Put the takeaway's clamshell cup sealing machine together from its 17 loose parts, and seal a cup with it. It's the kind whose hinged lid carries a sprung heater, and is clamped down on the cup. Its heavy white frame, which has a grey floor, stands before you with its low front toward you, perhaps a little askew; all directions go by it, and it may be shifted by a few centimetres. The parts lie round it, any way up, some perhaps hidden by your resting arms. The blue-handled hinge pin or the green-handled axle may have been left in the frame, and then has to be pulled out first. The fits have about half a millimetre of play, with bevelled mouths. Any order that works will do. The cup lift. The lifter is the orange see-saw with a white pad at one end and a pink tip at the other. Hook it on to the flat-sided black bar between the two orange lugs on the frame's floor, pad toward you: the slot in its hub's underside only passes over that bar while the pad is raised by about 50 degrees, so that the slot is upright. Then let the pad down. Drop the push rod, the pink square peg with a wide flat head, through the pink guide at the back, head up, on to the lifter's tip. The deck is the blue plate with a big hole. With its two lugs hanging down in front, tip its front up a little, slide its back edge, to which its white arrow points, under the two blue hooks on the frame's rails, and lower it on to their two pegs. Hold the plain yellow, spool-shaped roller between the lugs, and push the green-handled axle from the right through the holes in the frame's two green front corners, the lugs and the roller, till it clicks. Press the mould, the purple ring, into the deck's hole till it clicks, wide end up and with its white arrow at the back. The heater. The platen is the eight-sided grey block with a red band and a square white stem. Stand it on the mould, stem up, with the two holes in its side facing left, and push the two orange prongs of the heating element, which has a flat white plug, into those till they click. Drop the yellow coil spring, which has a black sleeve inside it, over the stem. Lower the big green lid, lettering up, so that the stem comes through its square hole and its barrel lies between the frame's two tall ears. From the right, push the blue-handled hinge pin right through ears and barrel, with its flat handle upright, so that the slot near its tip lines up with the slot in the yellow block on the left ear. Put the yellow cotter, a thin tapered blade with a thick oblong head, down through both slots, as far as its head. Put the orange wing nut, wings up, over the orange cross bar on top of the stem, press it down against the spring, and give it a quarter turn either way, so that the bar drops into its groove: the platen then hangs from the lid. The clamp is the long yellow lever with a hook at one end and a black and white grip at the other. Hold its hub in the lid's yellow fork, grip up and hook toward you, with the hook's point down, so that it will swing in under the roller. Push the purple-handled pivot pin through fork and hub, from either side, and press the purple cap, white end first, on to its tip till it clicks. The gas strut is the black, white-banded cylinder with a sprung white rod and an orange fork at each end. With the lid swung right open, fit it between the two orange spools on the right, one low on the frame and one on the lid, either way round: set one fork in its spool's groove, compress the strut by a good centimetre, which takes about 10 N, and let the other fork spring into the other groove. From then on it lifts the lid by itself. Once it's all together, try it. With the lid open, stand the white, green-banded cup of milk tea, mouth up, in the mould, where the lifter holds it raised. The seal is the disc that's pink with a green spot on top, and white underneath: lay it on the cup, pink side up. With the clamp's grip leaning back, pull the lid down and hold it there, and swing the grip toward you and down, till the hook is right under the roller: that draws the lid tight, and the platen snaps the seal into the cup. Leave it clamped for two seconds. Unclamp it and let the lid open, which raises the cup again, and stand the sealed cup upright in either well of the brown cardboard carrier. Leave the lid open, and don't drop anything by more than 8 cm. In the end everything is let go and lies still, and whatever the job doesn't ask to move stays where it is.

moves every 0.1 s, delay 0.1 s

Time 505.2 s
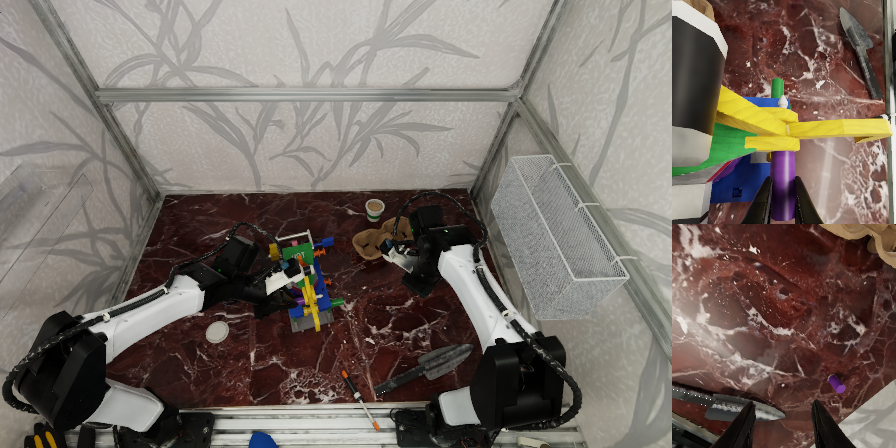C551 R550685355503598521561482577043 L474691344571569511528486405016

R548515504487480479500 L498504499
R549515504487480479500 L498504499
R547514505487480479500 L498504499
R547516505487480479500 L498504499
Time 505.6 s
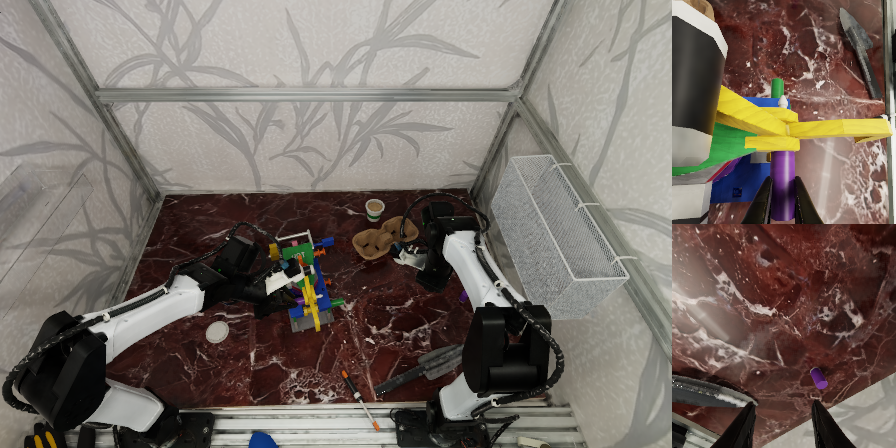C551 R561692359512599511550484585043 L474691344571569510528486405016

R547518505486480478500 L498504499
R542516503487481480500 L498504499
R539515501487482480500 L498504499
R536512500487482481500 L498504499
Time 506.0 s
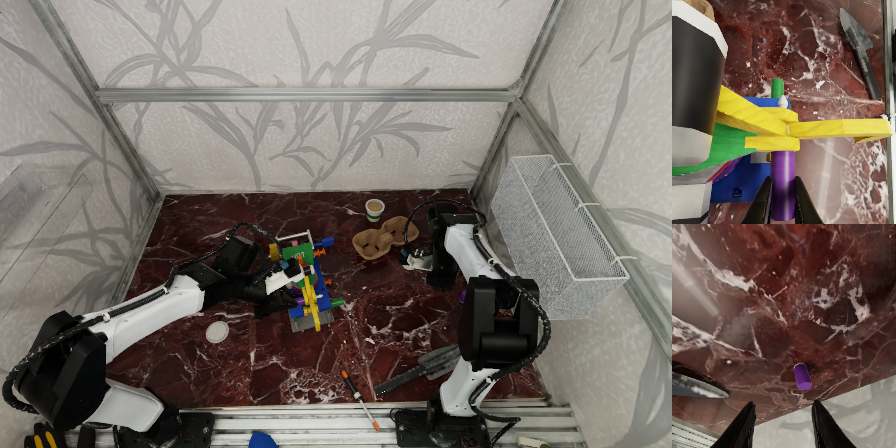C551 R571700363522597504539488591043 L474691344571569510528486405016

R534510499487484481500 L498504499
R531508497488485483500 L498504499
R525502494490487485500 L498504499
R523500493490488486500 L498504499
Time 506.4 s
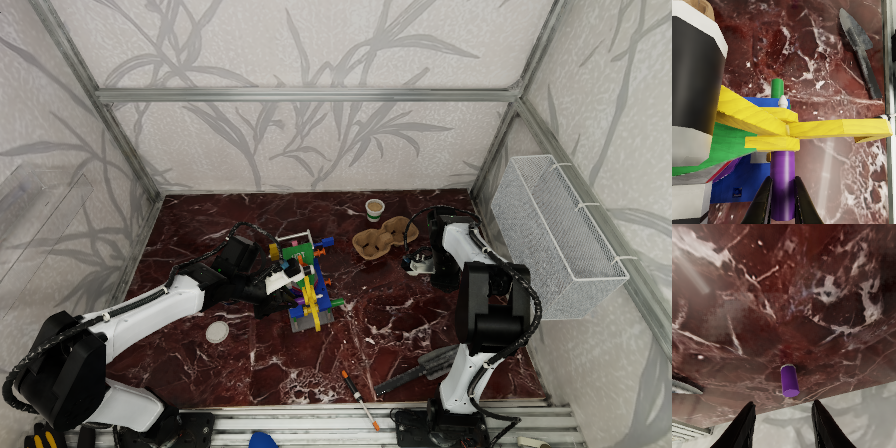C551 R576706365531595500530490595043 L474691344571569510528486405016

R521501490488488486500 L498504499
R521503489487488486500 L498504499
R520503488487488486500 L498504499
R519501489487488486500 L498504499
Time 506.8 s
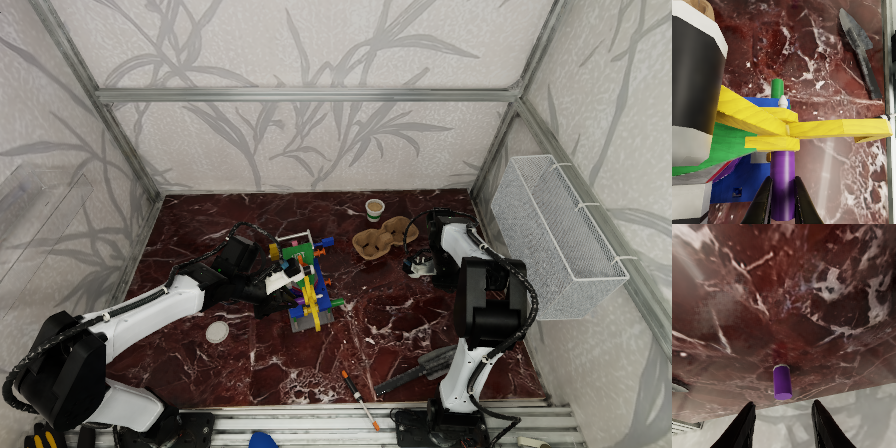C551 R578708366536593499526491596043 L474691344571569510528486405016

R519501488487489486500 L498504499
R519501487487489487500 L498504499
R518498487488490488500 L498504499
R515495487489491489500 L498504499
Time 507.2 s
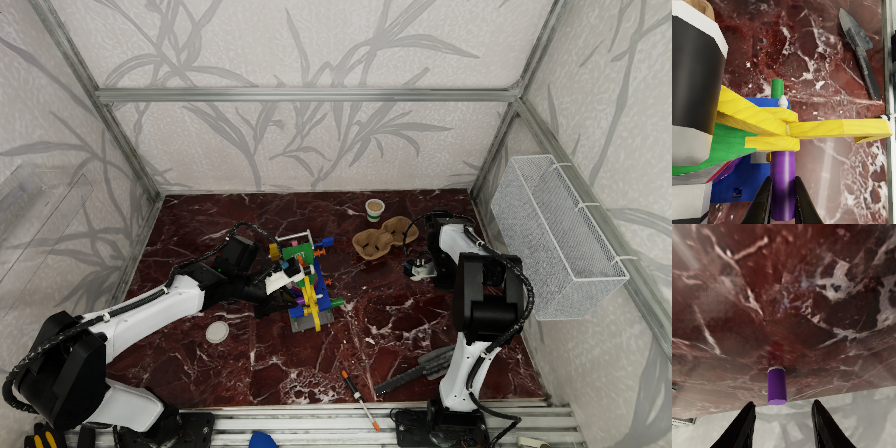C551 R580711367540592498523493597043 L474691344571569510528486405016

R514494486489491490500 L498504499
R513494486489492491500 L498504499
R513493486490492491500 L498504499
R513493486490492491500 L498505499
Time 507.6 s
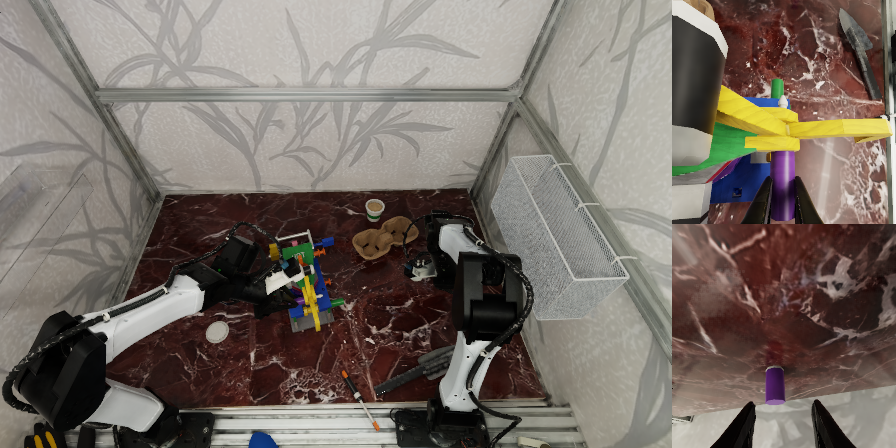C551 R581711367541591497522493597043 L474691344571569510528485405016

R512494486490493492500 L498504499
R510495488492494493500 L498505499
R507496490494496495500 L498505499
R504498494496498497500 L498504499
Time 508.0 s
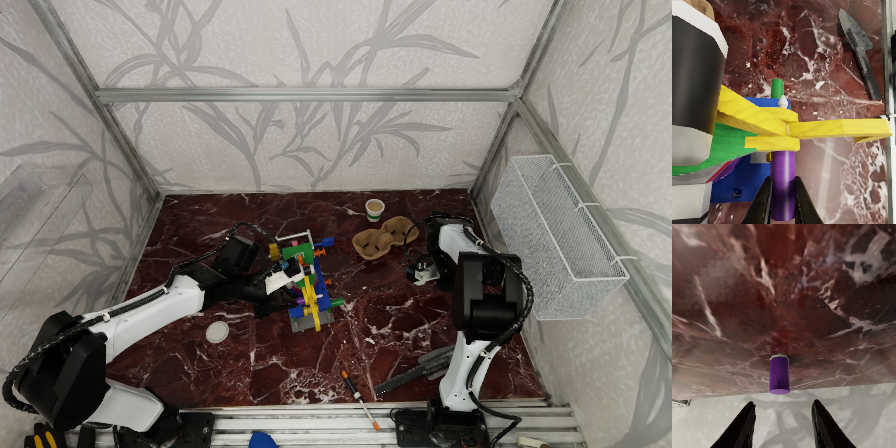C551 R583710366546589495517497599043 L474691344572569510528485405016

R502499496 L498504499
R500500498 L498504499
L498505499
L498505499
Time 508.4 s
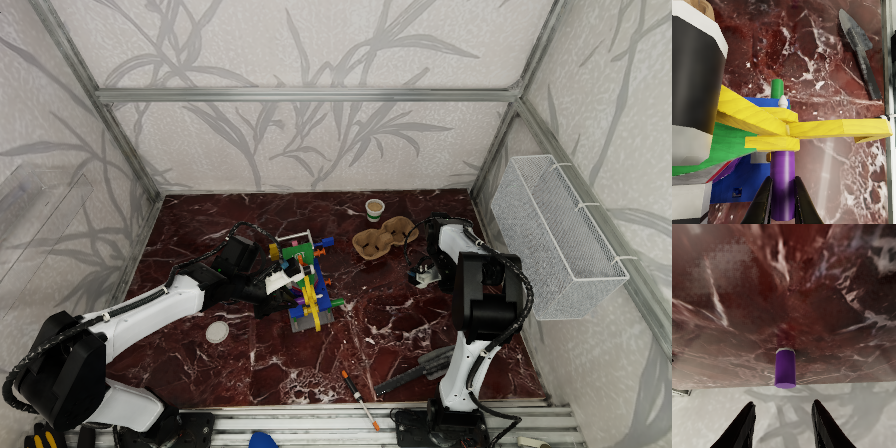C551 R584709364549587492514501599043 L474691344572569510528485405016

L497505499
R504508499501494500500 L498504499
R508514499501490500500 L498505499
R510515501502487500500 L498505499
R511507510506488500500 L498505499
R510502516508490499500 L498505499
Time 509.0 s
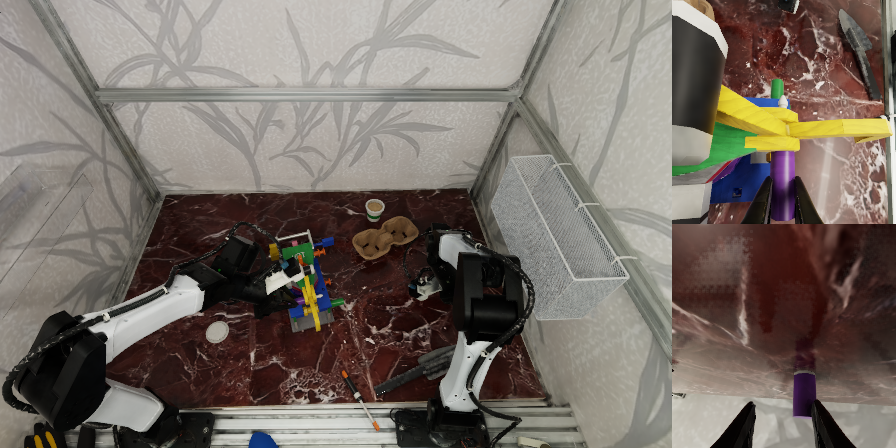C551 R586716360549587491506507600043 L474691344572569510528485405016

R508500516508492499500 L498505499
R507500514507493499500 L497505499
R507500512506496499500 L497505499
R507500512506497499500 L498505499
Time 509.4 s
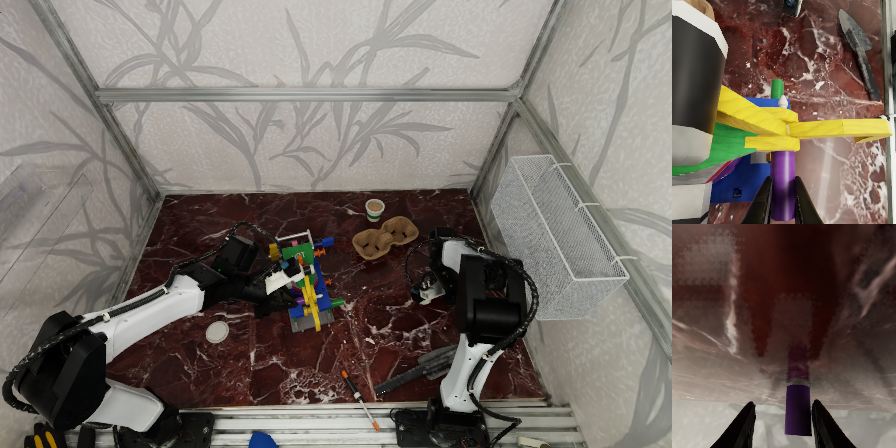C551 R588719360549587496499505600043 L474691344572569510528485405016

R507500512506498499500 L498505499
R506500510506499499500 L497505499
R504498509505500499500 L497505499
R503497509505500499500 L497505499
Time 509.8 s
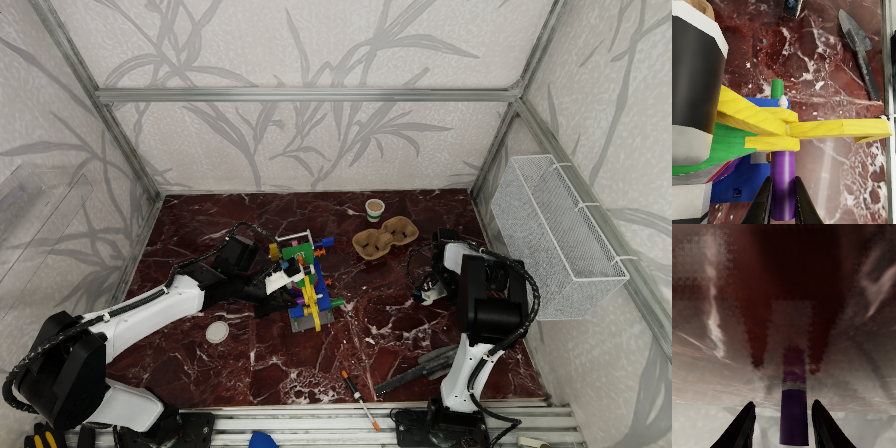C551 R589720361549587498497504600043 L474691344572569510528485405016

R503497508504500500500 L498505499
R502497508504500500500 L498505499
R502497507504500500500 L498505499
R502497507503500500500 L497505499
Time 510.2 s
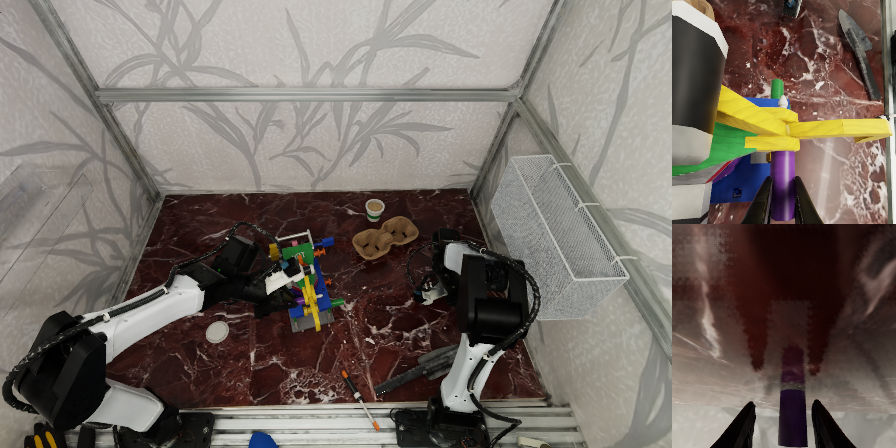C551 R589720362549587499497503600043 L474691344572569510528485405016

R501497505 L498505499
R501497504 L498505499
R500497503 L497505499
R500497503 L497505499
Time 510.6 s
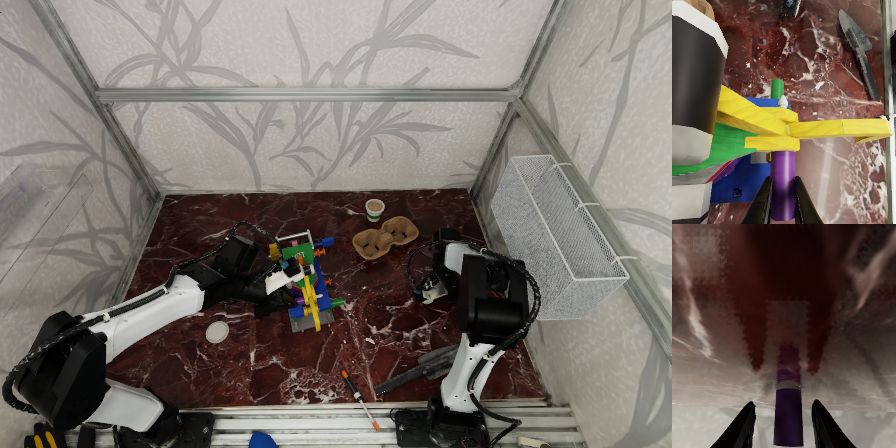C551 R590720362549587500497502600043 L474690344572569510528485405016

R500497503 L498505499
R500497503 L497505499
R500497502 L498505499
R499498501 L498505499
L497505499
R499500500501500500460 L497505499
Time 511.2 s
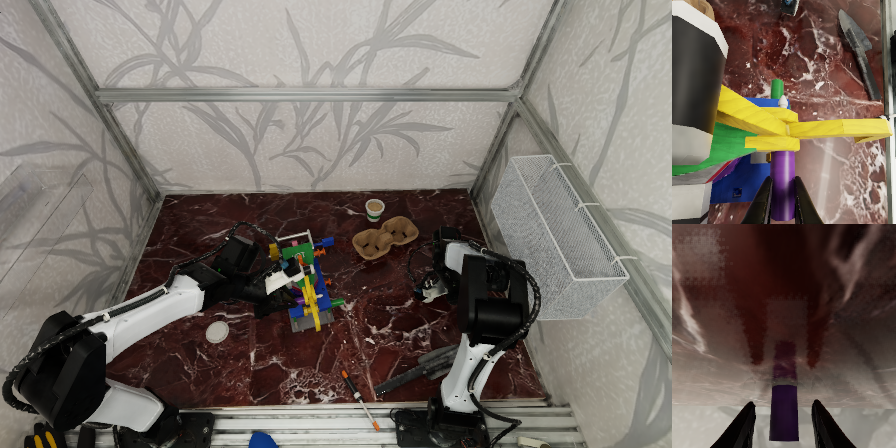C551 R590719363549587501497501600043 L474690344572569510528485405016

R499500500500500500460 L497505499
R499500500500500500480 L497505499
R499501499500500500483 L497505499
R499501500500500500483 L497505499
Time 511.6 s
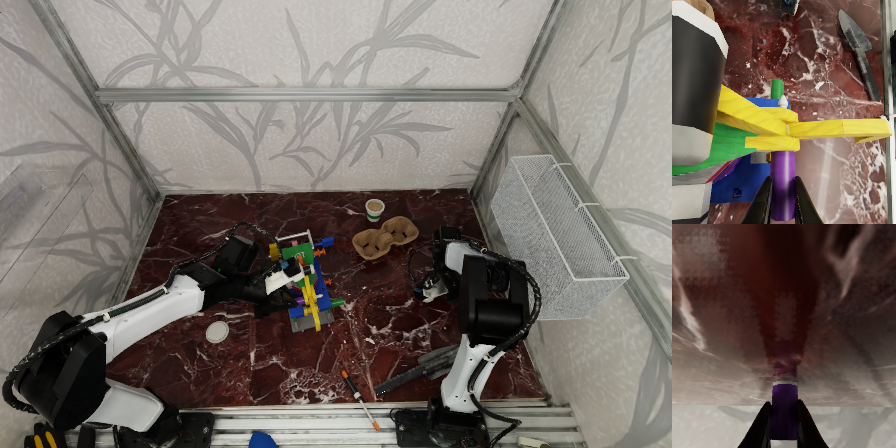C551 R590719363550587501497500600019 L475690344572569510528485405016

R499501500500500500483 L498505499
L498505499
L497505499
L497505499
L497505499
L498505499
L498505499
L497505499
L497505499
R500491499 L497505499
R500481499 L497505499
R496473499500498506490 L497505499
R492469499500497512490 L497505499
R480473497499495519490 L498505499
R471479492497493524490 L498505499
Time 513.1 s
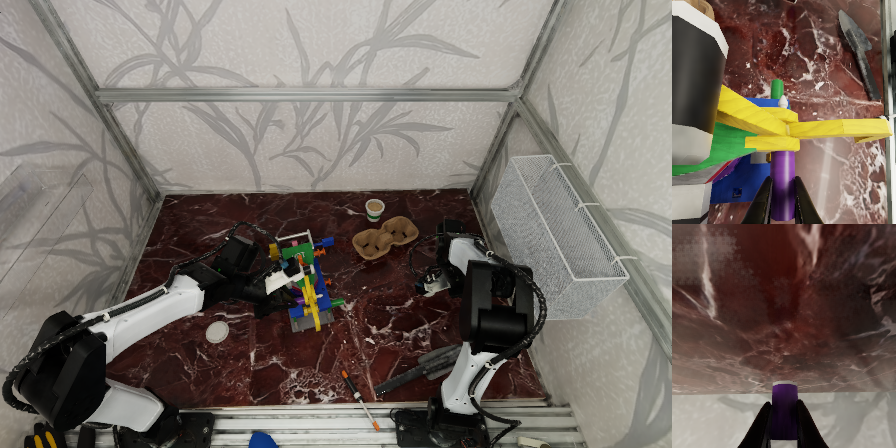C551 R589711364545589504496497600019 L475690344572569510528485405016

R459486489496491527490 L498505499
R453488488496490529490 L497505499
R449487489496491530490 L497505499
R447486490497491531490 L497505499
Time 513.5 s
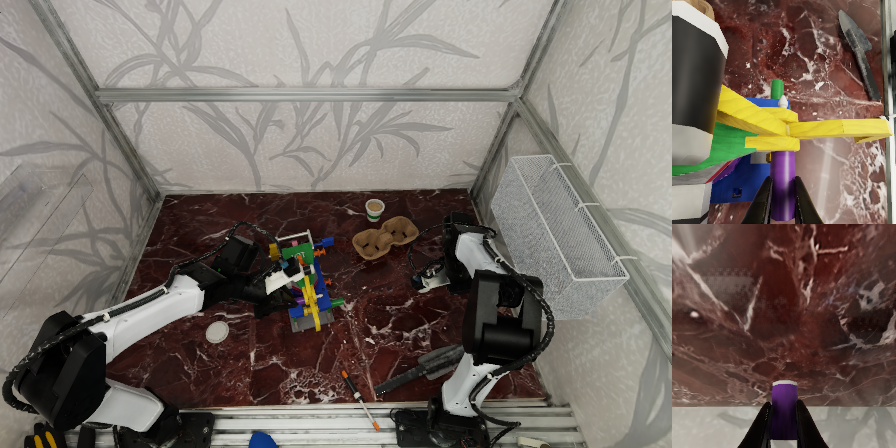C551 R579706362523597505490497600019 L475690344572569510528485405016

R460489493498493523490 L498505499
R457489492498493523490 L497505499
R453488492498492524490 L497505499
R459489494499493520490 L498505499
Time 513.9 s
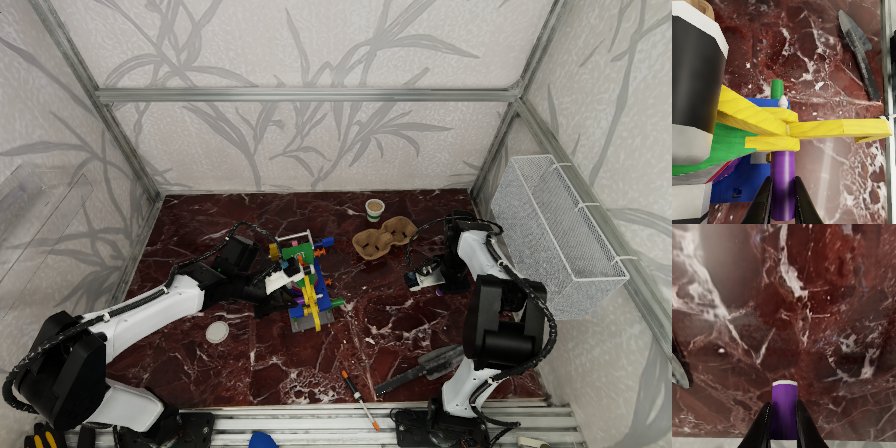C551 R570704360503600504487497599019 L475690344572569510528485405016

R456487494499493522490 L497505499
R452485494499493524490 L497505499
R457487495499494521490 L497505499
R453485495499494523490 L498505499
